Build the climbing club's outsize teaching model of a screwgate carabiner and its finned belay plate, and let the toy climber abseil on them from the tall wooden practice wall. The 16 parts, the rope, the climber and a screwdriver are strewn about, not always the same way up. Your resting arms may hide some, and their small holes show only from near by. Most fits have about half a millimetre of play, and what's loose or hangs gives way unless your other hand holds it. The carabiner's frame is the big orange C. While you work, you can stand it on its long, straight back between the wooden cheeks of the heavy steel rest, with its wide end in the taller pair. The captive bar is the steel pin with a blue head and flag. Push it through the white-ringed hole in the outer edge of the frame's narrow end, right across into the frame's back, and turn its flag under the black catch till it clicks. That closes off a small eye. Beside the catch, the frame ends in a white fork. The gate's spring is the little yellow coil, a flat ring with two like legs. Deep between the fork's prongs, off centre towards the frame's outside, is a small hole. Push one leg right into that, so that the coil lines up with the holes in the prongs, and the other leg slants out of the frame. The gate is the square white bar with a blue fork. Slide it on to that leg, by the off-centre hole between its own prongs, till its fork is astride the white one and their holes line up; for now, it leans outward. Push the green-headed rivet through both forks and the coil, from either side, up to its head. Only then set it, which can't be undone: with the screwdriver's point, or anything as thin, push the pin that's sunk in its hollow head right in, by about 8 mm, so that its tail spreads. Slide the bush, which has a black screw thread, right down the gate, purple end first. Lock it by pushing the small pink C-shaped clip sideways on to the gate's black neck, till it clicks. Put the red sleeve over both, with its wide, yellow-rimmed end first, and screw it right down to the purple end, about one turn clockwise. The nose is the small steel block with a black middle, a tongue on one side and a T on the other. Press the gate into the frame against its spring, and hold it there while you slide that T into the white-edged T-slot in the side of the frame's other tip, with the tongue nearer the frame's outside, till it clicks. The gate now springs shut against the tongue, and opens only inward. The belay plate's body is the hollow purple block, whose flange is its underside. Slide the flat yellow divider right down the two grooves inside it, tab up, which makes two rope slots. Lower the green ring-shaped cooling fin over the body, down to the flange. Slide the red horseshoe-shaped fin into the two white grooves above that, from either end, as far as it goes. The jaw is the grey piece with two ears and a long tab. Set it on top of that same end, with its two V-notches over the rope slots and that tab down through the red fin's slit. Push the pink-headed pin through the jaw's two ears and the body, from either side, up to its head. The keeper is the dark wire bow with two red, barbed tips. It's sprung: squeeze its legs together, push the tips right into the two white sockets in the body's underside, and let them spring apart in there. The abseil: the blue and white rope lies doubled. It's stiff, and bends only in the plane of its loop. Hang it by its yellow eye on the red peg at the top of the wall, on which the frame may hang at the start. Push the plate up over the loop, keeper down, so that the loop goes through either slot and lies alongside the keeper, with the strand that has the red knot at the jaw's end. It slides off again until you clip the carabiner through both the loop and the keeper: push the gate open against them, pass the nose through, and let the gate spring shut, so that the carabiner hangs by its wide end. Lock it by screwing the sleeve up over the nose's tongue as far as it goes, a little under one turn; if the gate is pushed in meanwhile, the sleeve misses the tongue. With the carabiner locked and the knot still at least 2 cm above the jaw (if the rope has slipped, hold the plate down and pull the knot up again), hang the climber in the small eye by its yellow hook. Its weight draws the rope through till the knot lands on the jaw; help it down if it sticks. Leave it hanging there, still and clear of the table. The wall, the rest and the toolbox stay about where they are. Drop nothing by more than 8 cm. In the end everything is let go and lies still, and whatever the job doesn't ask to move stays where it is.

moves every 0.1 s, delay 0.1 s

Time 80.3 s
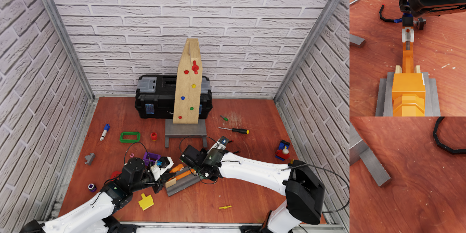C551 R541692353528570566581519445012 L501688333583538541545500411016

R494511498
R493512498
R493513498
R493514498
R493514497
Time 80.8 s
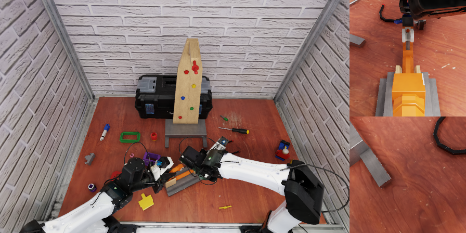C551 R541692353529569567581519445012 L501688333583538541545500411016

R493514497
R493514497497500502500
R493514498497500502500
R493514497497500502500
R493513498497500502500
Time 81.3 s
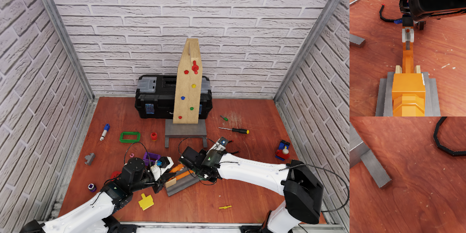C551 R541692353530568567581519445012 L500688333583538542545500411016

R493513498497500502500
R493513498497499502500
R493513497496499502500
R493515497496499502500
R492517497496499502500
R491519496496499502500
R491521496496499502500
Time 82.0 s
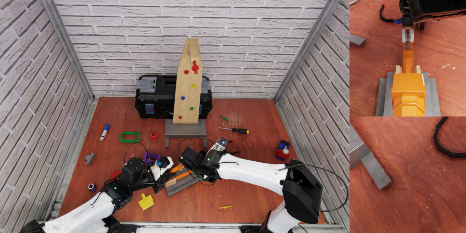C551 R540692353530567568581519445012 L500688333583538542545500411016

R490522496496499503500
R490524495495499504500
R490524495494499504500
R490524495494499504500
R490524495493499504500
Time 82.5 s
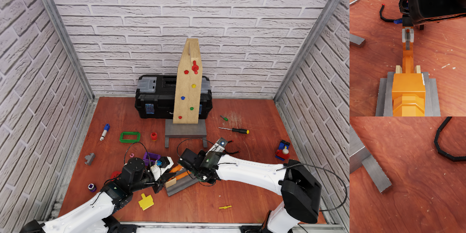C551 R540692353531565570581519445012 L500688333583538542545500411016

R490524494493499504500
R490524494493499504500
R490524494493499505500
R490524494493499505500
R490524494492499505500
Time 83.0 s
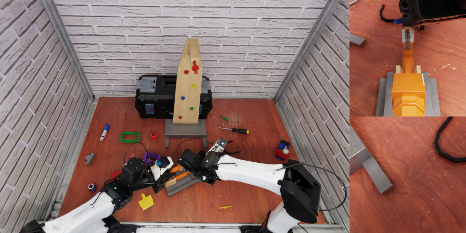C551 R540692354532564570581520445012 L500688333583538542545500411016

R500500500500500500500
hold
R500500500
hold
R500501500502493501504
R501501500504487503500
R500501500506481504500
R498501501506479504500
R498501503506477503500
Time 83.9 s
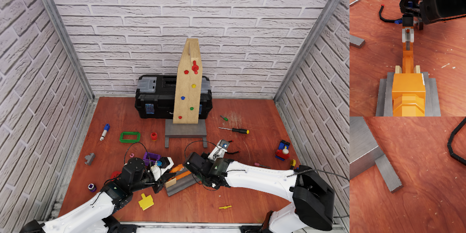C551 R541692353520560577586526457011 L501688332583538541544501410016

R497501502506477503500
R496501502506476502500
R496501502506476502500
R496501501506475502500
R497502501507474502500
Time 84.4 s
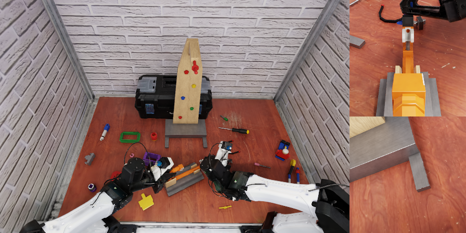C551 R541692353495552585593533485011 L501688332583538541544502410016

R496501500507474502500
R496502499507475502500
R496502499508475502500
R497502498508475502500
R497502498508475503500
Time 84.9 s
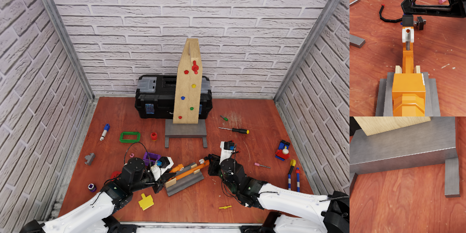C551 R540692353467543584591537517011 L501688333583538541545500411016

R497502497508475502500
R497502497506482501500
R497502497503488500500
R498502497501494500500
R499503498500496499500
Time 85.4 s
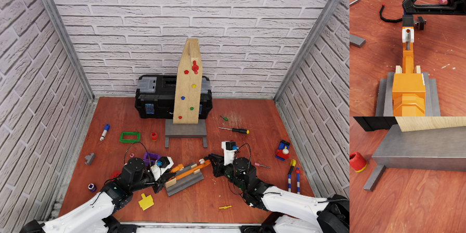C551 R540692354448535578584538538011 L501688333583538542545500411016

R500503498
R500503499
R500503498
R500503499
R501503499
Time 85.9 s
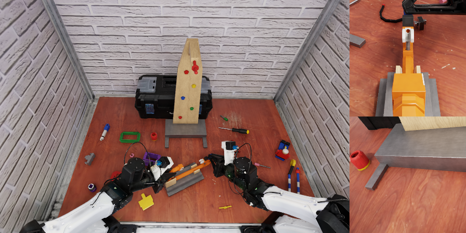C551 R540692354447535577583538540011 L501688333583538542545500411016

R501503499
R501502499
R501503499
R501503499
R501503499
R501502499
R501502499
R501502499
R501502499
R501502499
R501502499
R501502499
R500502499
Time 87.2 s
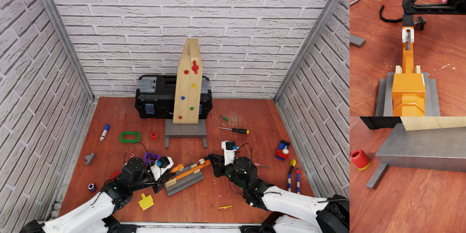C551 R540692353446534577583538541012 L501687333583538542545500411016

R500502499
R500502499
R500502499
R500502500500500500514
R500502500500500500513
R500501500500500500509
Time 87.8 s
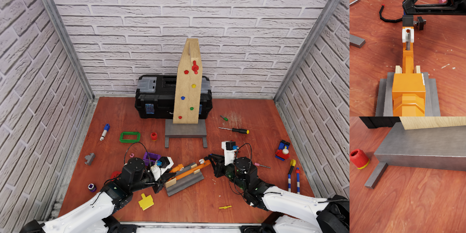C551 R540692353447535577584537540020 L501688333583538541545500411016

R497500499
R497500499
R497500499
R497500499
R497500499
R497500499
R497500499
R498500499
R498500499
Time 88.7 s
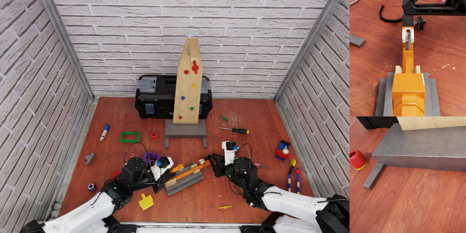C551 R540692354447535578584537540024 L501688333583538541545500411016

R498500499
R498500499
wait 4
R506487499499499498500
R512473500498498495500
R514475493497494489500
R517479491498494484500
R516486489500493480500
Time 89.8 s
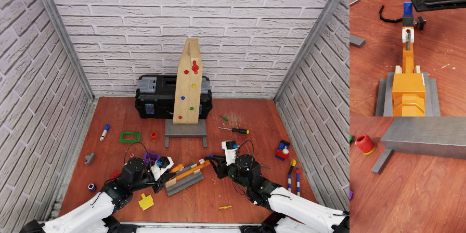C551 R541690349443543570582535545024 L501687333583538541545500411016

R516491488501492478500
R516490489502491478500
R516487490504490478500
R515485491505489479500
R514484491506488480500
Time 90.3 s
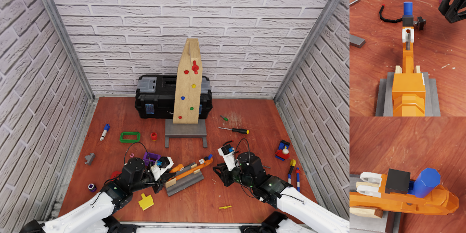C551 R545694340447565555581518556024 L501687333583538541545500411016

R513484491506487481500
R513484492506487481500
R512484492506486482500
R512485493506485482500
R512487494506485482500
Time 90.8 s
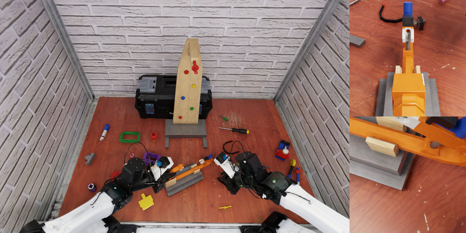C551 R548696330455580539569504573024 L501687333583538541545500411016

R513488495506485482500
R513488495506484483500
R513488496506484483500
R512489497505484484500
R511489497505483484500
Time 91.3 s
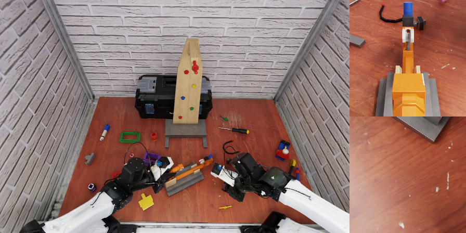C551 R551697320466591522548497588024 L501687333583538541545500411016

R511490497505483485500
R511490497505482485500
R511491497505482486500
R510491498504482486500
R507490504506488491500
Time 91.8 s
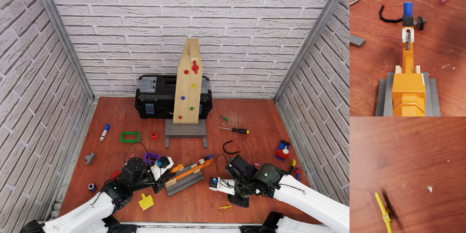C551 R554699311481598507522498598024 L501687333583538541545500411016

R506490506506489492500
R506490507506489493500
R504490507506489493500
R502490510507492496500
R502490511507494497500
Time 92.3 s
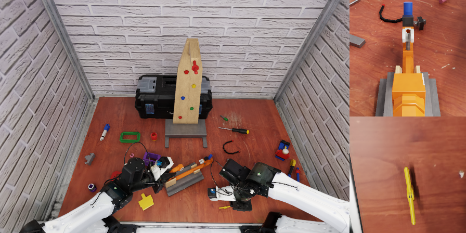C551 R556700306492600499504502600024 L501687333583538541545500411016

R501490512507494498500
R501490511507493497500
R500491510506492497500
R500491510506492497500
R500491513507495499500
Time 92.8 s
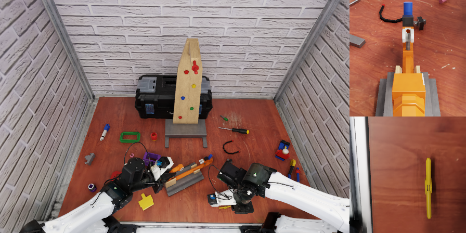C551 R558701303498600494495506600024 L501687333583538541545500411016

R499490515508498500500
R498490517509499501500
R497490517509500502500
R497490518510500502500
R496490518510500502500
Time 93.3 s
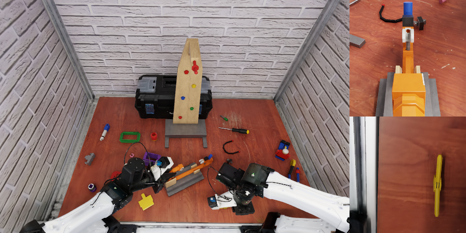C551 R558701302501600493491507599024 L501687333583538541545500411016

R497491516508501502500
R498494511506501502500
R498496507504501502500
R498498504
R498499503
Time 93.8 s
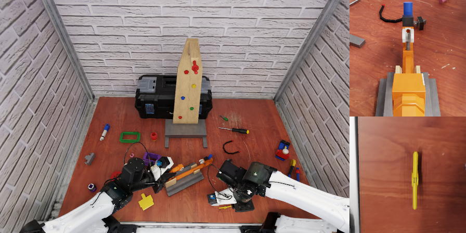C551 R558698306500600500490500600024 L501687333583538541545500411016

R499500501
hold
hold
hold
R499515499
R499527499
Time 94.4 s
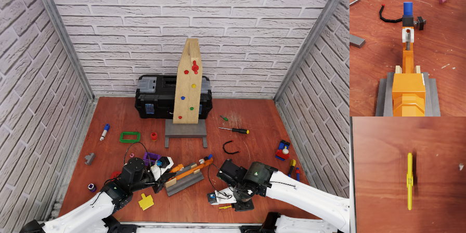C551 R557698307499600502491498600024 L501687333583538541545500411016

R501536499
R501529498
R499525500499501500500
R498522500
R500524498
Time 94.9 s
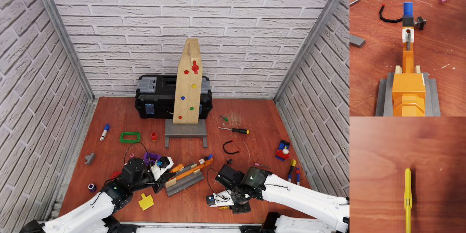C551 R557707307498600502491497600024 L501687333583538541545500411016

R501522497
R501519497
R502517497
R502516496
R503516496
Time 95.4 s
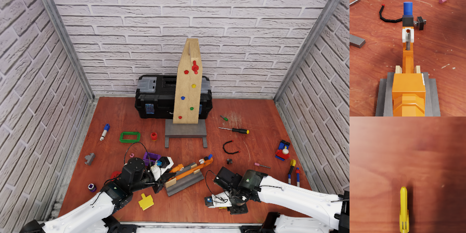C551 R557712307498600503491497600024 L501687333583538541545500411016

R503516496498501498500
R504514495498501498500
R504511495498501498500
R505509495497501498500
R505508495497501498500
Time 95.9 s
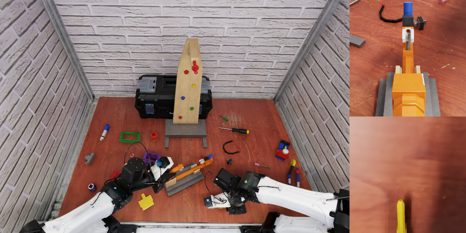C551 R556715308497600504491496600024 L501687333583538541545500411016

R506508494497501497500
R506508493497500497500
R505506494497500498500
R503504496
R501501498
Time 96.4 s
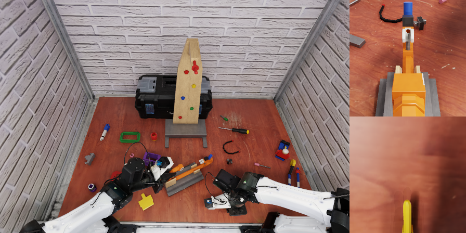C551 R557717307499600502492498600024 L501687333583538541545500411016

hold
hold
R500500499500500500494
R500500500500500500494
R500500500500500500488
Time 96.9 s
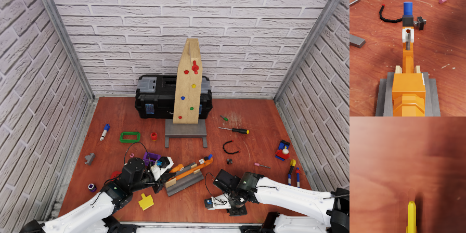C551 R557717306499600501492499600020 L501687333583538541545500411016

R500500500500500500490
R500500500500500500492
R500500500500500500494
R500500500500500500495
hold
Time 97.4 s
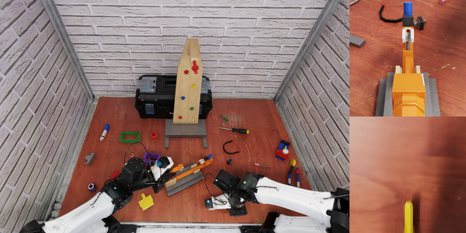C551 R557717306499600501492499600003 L501687333583538541545500411016

hold
hold
R500500500500500500504
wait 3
R500481500
R500462500500501500500
R497461502499509500500
R495470503498517500500
R499487499495523497500
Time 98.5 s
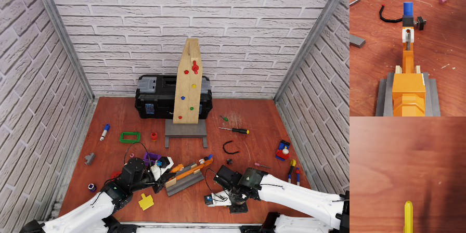C551 R556709308497600502495498600003 L501687333583538541545500411016

R500494498494527496500
R496494500495528498500
R493492502496529500500
R492492503496529500500
R492493503496529500500
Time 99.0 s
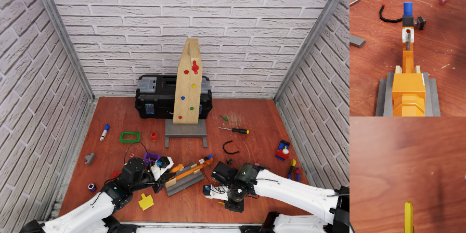C551 R555708307500600495526505596003 L501687333583538541545500411016

R493493503496529499500
R493493502496529499500
R493493502496529499500
R494493502496529499500
R494494502495529499500
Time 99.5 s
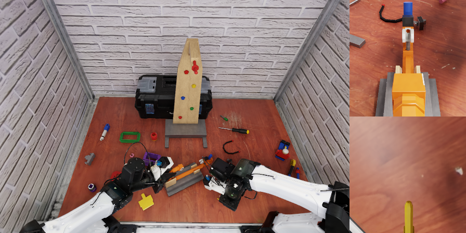C551 R553707308499599490557509581003 L501687333583538541545500411016

R494493502495529499500
R494493502495529499500
R494493502496529499500
R494493503496529499500
R494492503495529499500
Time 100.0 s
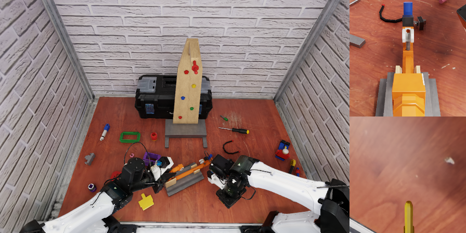C551 R552707308496599484582512556003 L501687333583538541545500411016

R493492504495529499500
R493491504495529499500
R492491504495528498500
R492490505495529498500
R491489507495529498500
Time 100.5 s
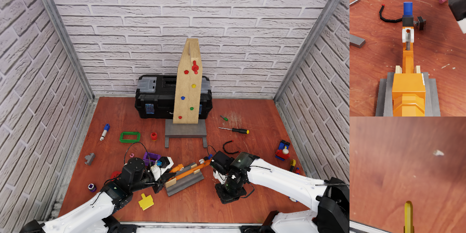C551 R550705309492598480596513524003 L501687333583538541545500411016

R491489507495529499500
R490488509495528499500
R489487509495528499500
R487486512495528499500
R486485513495529499500
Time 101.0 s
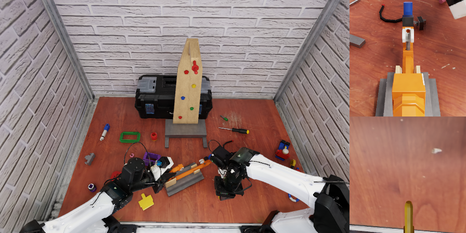C551 R547703311485596477599513489003 L501687333583538541545500411016

R484484515495529498500
R483483517494529498500
R480482519494528499500
R480482521494528499500
R479482521495526499500
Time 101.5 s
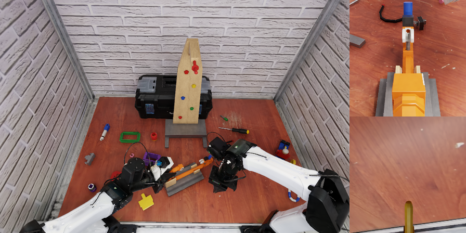C551 R540698317478595478589510456003 L501687333583538541545500411016

R480482521495524498500
R481484520496522498500
R482485519496520498500
R482487518496518498500
R482487518496517498500
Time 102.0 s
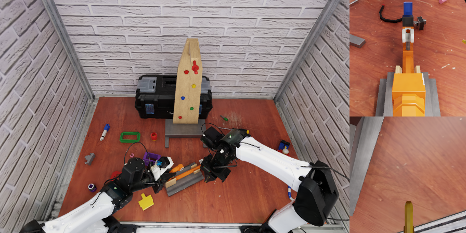C551 R532692325472594479574507433003 L501687333583538541545500411016

R481488518496516499500
R481489518497515499500
R480489518497515499500
R480490518497515498500
R485492513498511498500
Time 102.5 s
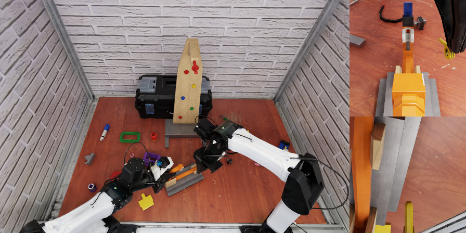C551 R524689333469593481560504420003 L501687333583538541545500411016

R487493510498509498500
R488494508498508498500
R487493508498507499500
R488494508499506499500
R492496504499504499500
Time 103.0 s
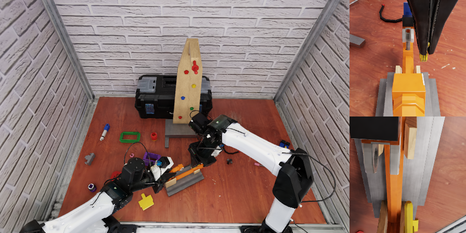C551 R519687338467593483550502413003 L501687333583538541545500411016

R497498504499503499500
R500499504499502499500
R502500507500502499500
R503500509500503499500
R503499510
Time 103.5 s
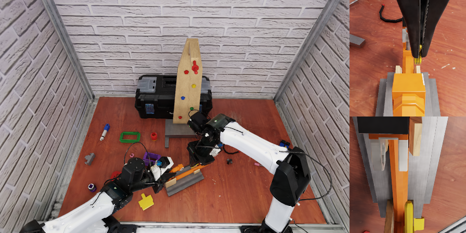C551 R518688339467593482547500412003 L501687333583538541545500411016

R502499508
R500498506
R499498504
R499498504
R499498504
R499497504
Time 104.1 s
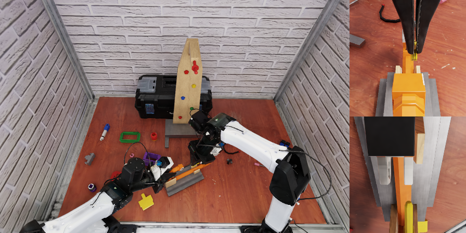C551 R519688340467593483545499411003 L501687333583538541545500411016

R499498503
R500499502
hold
hold
hold
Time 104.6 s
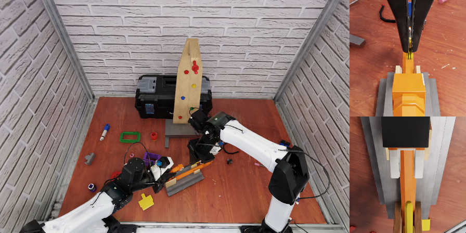C551 R518687341466593483545500411003 L501687333583538541545500411016

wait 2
R502501501
R503501502
R504502503
R504503502
R503503502
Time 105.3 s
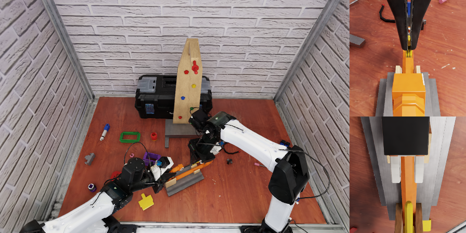C551 R519687342466593483544500410003 L501687333583538541545500411016

R503504501
R503504500
R502504499
R502504499
R501504499
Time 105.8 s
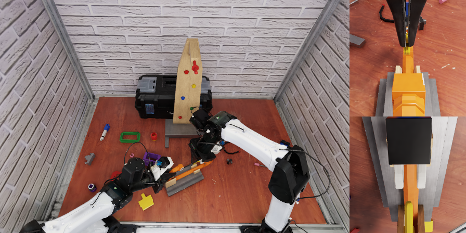C551 R520687342466593483544500410003 L501687333583538541545500411016

R501504499
R502504498
R501504498
R501503499
hold
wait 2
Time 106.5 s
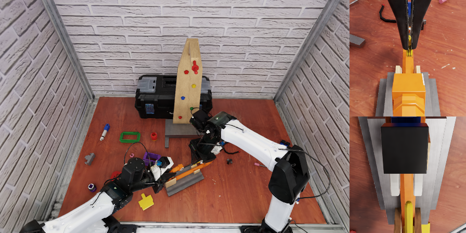C551 R520688342467593483545499411003 L501687333583538541545500411016

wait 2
R501500500
R502500501
R503501501
R504501502
R504501501
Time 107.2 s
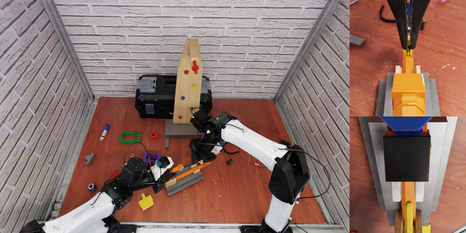C551 R521689342467593483545499411003 L501687333583538541545500411016

R503500501499500501500
R503499501
R503499500
R503500500
R502500499
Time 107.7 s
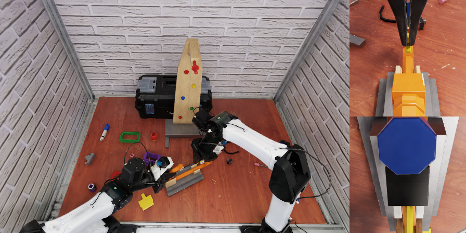C551 R522690343467593483544499410003 L501687333583538541545500411016

hold
R500498499
R499497499
R499497499
R499497499
R499497499
R499497499
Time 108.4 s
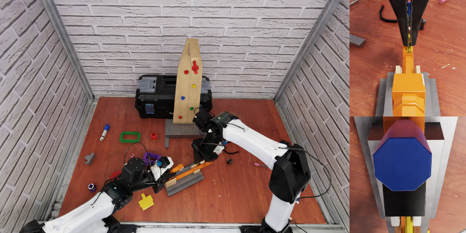C551 R523690343467593482545499411003 L501687333583538541545500411016

R500498499
R500498499
R500498499
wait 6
R501498501501500500500
R502497502
R503498502502500499500
R503499502
